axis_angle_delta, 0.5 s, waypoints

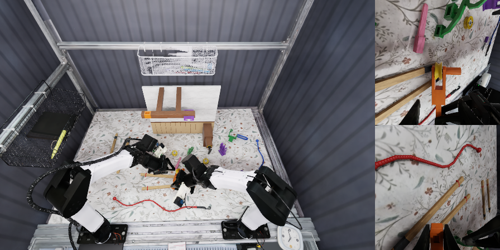R 176 3 67, 1 70 -72, 35 67 66, 15. L 249 27 90, -1 -66 -75, -4 -75 66, 44. Camera -131 -53 891, 64 -2 -77, -2 -100 0

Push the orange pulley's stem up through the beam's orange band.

right position: 0.7 1.1 1.4; rotation: 0.86 -0.48 0.18 4.8; gripper: 0.0
left position: -0.2 -0.1 0.0; rotation: -0.50 0.77 -0.40 0.6; gripper: 4.5
